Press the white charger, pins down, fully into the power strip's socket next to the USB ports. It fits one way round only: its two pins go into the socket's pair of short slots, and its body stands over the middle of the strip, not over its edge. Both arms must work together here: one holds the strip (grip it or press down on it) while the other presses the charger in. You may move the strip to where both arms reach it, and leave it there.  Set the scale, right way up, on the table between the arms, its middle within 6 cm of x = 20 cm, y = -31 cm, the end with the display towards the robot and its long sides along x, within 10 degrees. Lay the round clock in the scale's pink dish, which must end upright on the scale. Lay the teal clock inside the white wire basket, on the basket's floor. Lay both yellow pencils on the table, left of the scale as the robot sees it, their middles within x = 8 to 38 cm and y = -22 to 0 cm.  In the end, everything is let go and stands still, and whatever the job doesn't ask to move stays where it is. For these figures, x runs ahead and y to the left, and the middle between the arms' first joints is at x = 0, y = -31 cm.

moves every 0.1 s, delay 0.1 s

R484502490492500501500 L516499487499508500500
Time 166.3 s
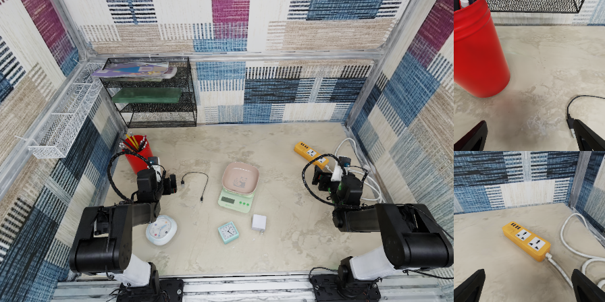C551 R596692380509525596599504489092 L433701380493552585600501507092

R468504479484501502500 L532499473499516500500
R454504469477502503500 L550497457499527501500
R454509465472505502500 L564494449500535501500
R457521459464508501493 L571495446499539501500
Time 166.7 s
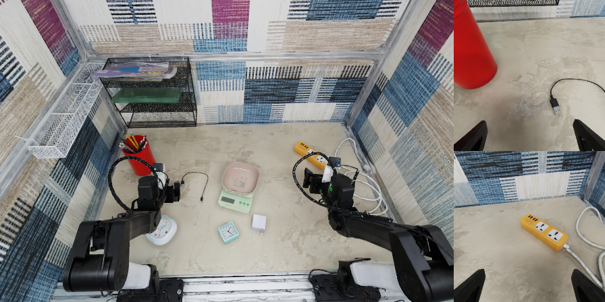C551 R579688373502537593600507495092 L444701369509552585599501489092

R458529452459510499493 L573498442498540501500
R455530444455511498493 L573502440496540501495
R453527439454512498500 L571505437495540501495
R452527435453512497495 L569507436495539502500
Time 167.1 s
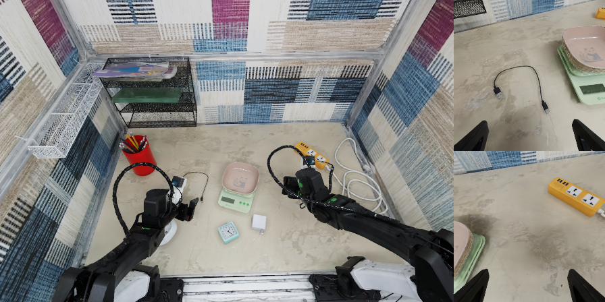C551 R558691363498565576599509495083 L464698355538551577589502455089

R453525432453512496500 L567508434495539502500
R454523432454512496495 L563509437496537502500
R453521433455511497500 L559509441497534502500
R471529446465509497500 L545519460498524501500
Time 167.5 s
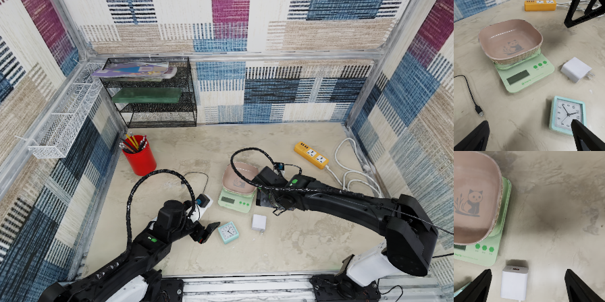C551 R533697346500593538599505487076 L489698333568553550559501419088

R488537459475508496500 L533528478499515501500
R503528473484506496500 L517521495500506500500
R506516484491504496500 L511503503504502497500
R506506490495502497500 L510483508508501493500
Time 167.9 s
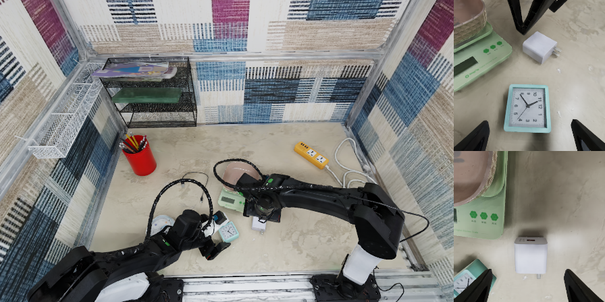C551 R528705338502598521598502481076 L495710326570561537549497413088

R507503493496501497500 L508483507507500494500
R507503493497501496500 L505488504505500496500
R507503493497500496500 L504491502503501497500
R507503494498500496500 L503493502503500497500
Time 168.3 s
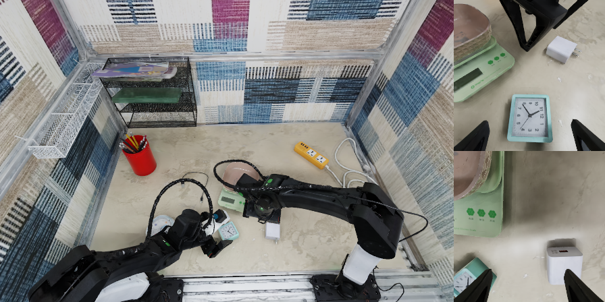C551 R528705337502598518598502480076 L497706327573556540548500412088

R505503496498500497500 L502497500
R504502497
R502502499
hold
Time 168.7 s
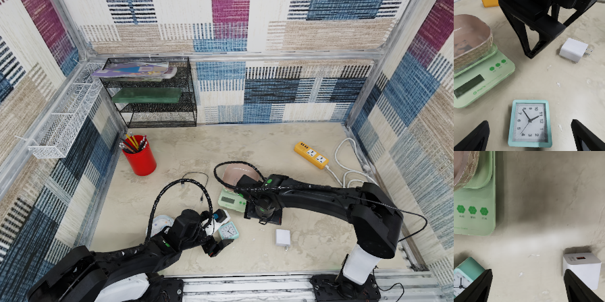C551 R529706336504599517598499480076 L497705327574554541548501412088

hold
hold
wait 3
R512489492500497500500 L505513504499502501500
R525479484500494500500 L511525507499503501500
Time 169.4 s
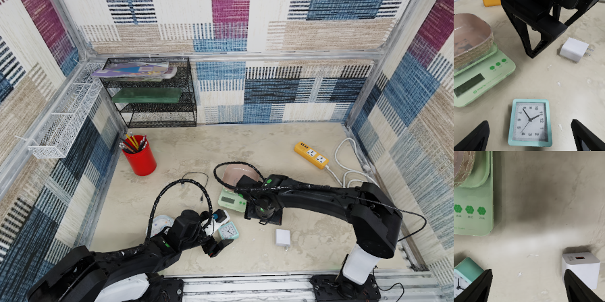C551 R529706336505599516598499480076 L497705327574554541548501412088

R544476469501493501500 L515530508500503500500
R554475459501493502500 L516523508502503498500
R545496466501495501500 L516499509506503494493
R529516477500496500500 L514487510508502493493
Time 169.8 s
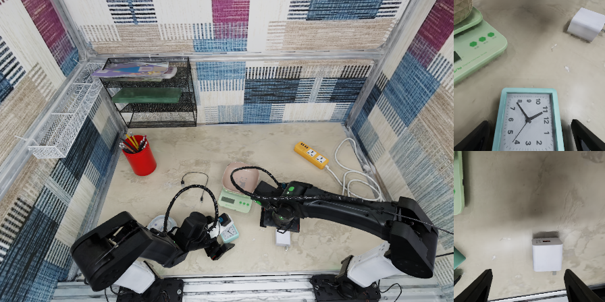C551 R543701326503598517599499484076 L499719328570561536547498412086

R511520490499497499500 L510486508506501494492
R500511499501497501500 L507492504503501497495
R491498505503497505500 L505497502501501499494
R491497505503498504500 L504499501
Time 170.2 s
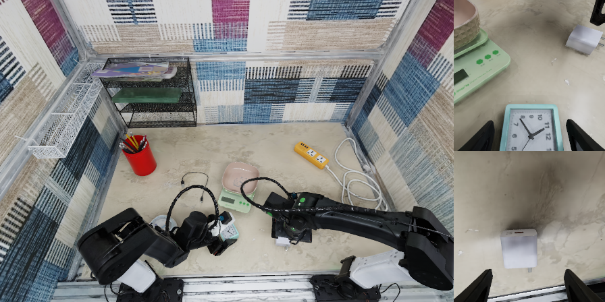C551 R549706321506599515599496486076 L501715329574555539547500412075

R494497503502498503500 L503499502501501500494
R495497502502498503500 L503499502501501500495
R496497502501499503500 L502500502500501500493
R497498502 L501500501500501500495
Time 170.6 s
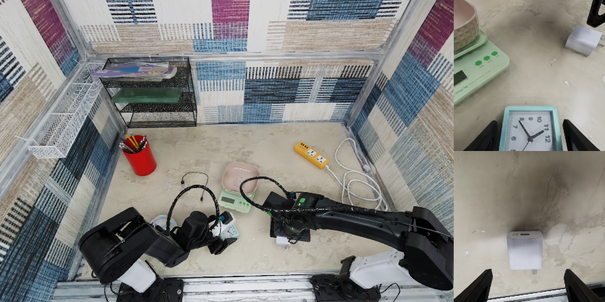C551 R548706322505599516599497487076 L502715330574555539547500412069

R499498501 L501500500500501500480
L500501499500501500482
L500501499500500500485
L500501499500500500486
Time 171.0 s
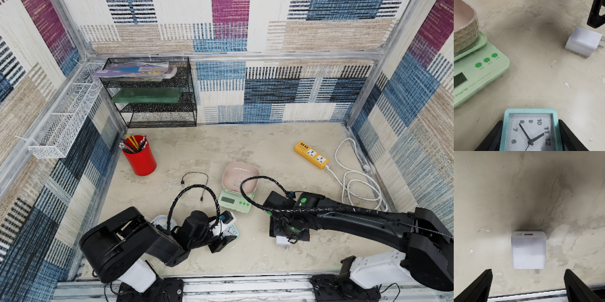C551 R547705322503599517599500488076 L502715330574555539546500411055

L499501500500500500487
L499501499500500500487
hold
hold
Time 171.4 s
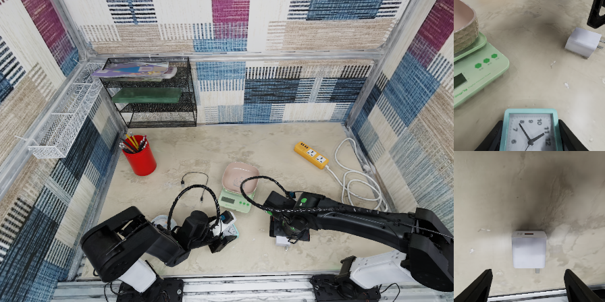C551 R547705322502599517599500488076 L502715330575554539546500411055

hold
R500514501 L497482500
R501528502 L495464500500498500490
R501536502 L480446507502488500490
R498537505 L465441514502478501490
R494529507 L444453517498468504490
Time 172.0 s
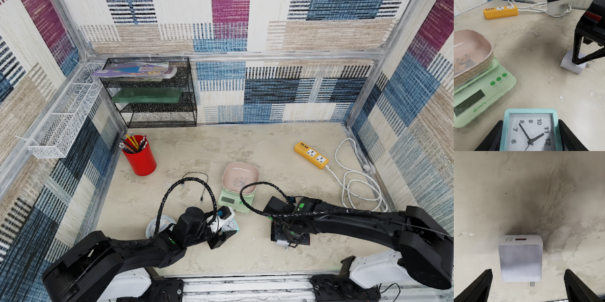C551 R550715320505599515599496488076 L500696332576544548551505414055

R492523508502500502500 L432465519494461506490
R492513507502500502500 L426467520493457506490
R494507506 L425464521494455506490
R496503504502500501493 L424458522496454504490
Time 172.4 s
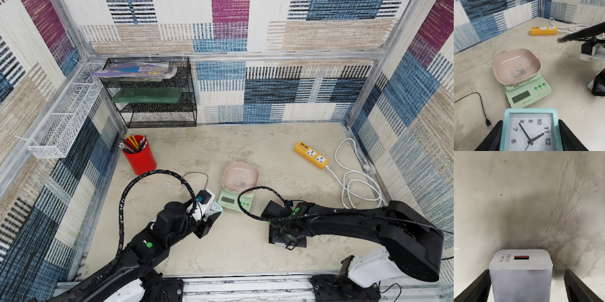C551 R548720322503599516599499488076 L483679338554543572578506438055

R499503503501500500493 L423454522498454503490
R500503501500500499492 L422451521500454502490
R501503501500500499495 L421448519502454501490
R501502501500500499494 L423445518503455500490
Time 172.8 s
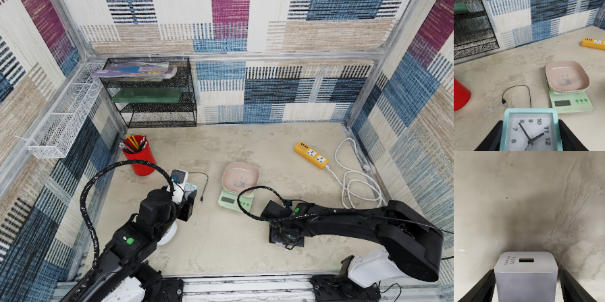C551 R548720322503599517599500488067 L465664345524542588595507471055

R501502501 L424444517503455500490
R501501501500500499494 L425443516504455499490
L425441514505455499490
R501500501500500500480 L425441512506456499490
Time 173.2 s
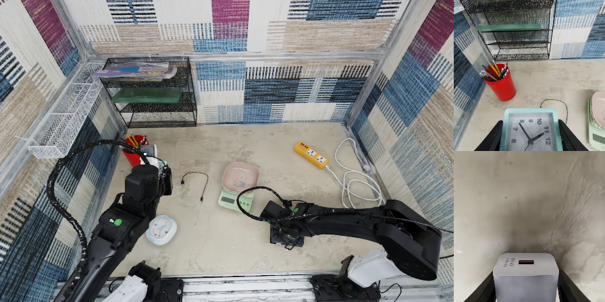C551 R548721322503599516599499488059 L444645353485539591599507514055

R500499501501500500482 L426439509507456499490
R500500501501500500484 L428439508507456500490
R500500500501500500485 L429439506507456500490
R500500500500500500485 L436445501507460500490
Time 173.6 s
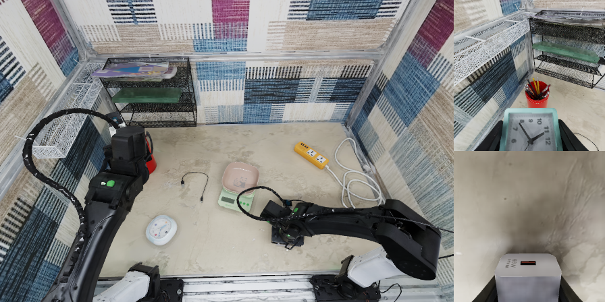C551 R548721322503599516599499488050 L423627362449535578585505553055

L443452497506464500490
L462471490504475500490
L478486486501484500490
L489497483500491500490
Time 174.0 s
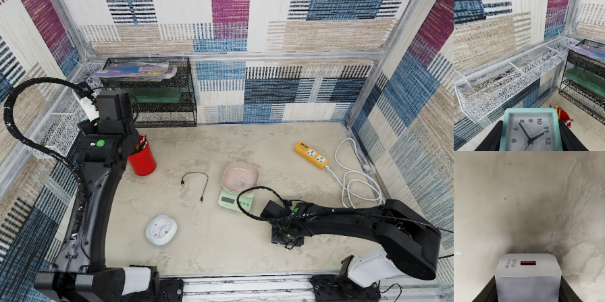C551 R548721322503599516599499488050 L409613366427531561565501576055

L492496485500493501490
L493494487501494501490
L493494487502494501490
L494493489502495501490
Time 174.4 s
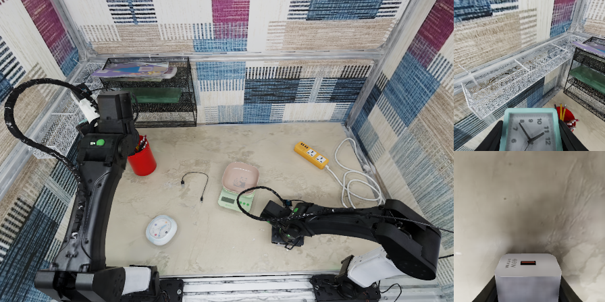C551 R548721322503599516599499488050 L408614364425532558562503578055

L496493492502497500490
L497494494
L499496496
L500499498
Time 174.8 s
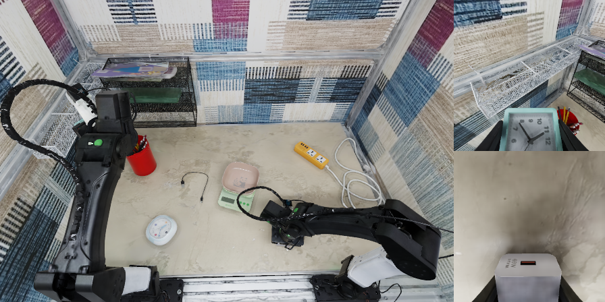C551 R548721322503599516599499488050 L407612362423531557560501580055

hold
L501502501
L501502502
L501502502
L501502502
L501502501
L501502502
L501502501
L501502501
R495483499500497500490 L486497505499491499490
R491468499500495500490 L472492508499482498490
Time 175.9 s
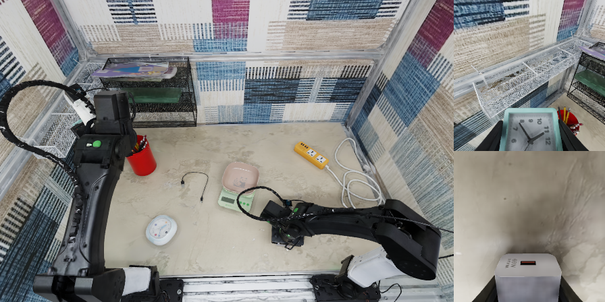C551 R548721322503599516599499488050 L406612362423531556559501580055

R467458496501481500490 L457490510499473499490
R446456491501468501490 L450495507498469499490
R431463485499456499490 L447502499497468501490
R428471483498451496490 L447504494497467502490
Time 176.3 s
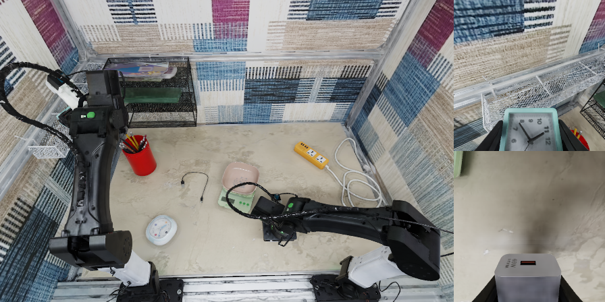C551 R532708322496598520599502514050 L392607368411532533534498594055

R428480490497448496490 L451508488497469503490
R427484495497445497490 L455509487497471504490
R429494508497443497490 L469512487496479503490
R430501515497441497490 L481510488496486503490
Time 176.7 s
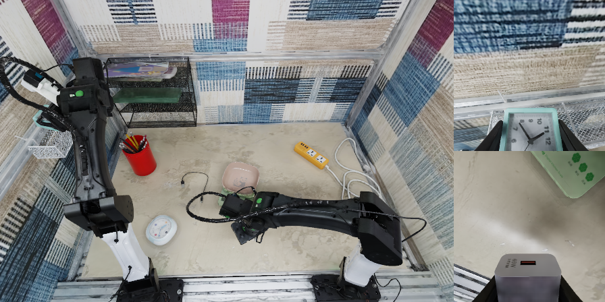C551 R508702323490598516580498560050 L377609367405530507506498600055

R431513526497439498490 L489509490496491502490
R433520534496439498490 L490507493497493502490
R440525539496442499490 L492506495497494502490
R446526537496444499490 L494507498496496502490
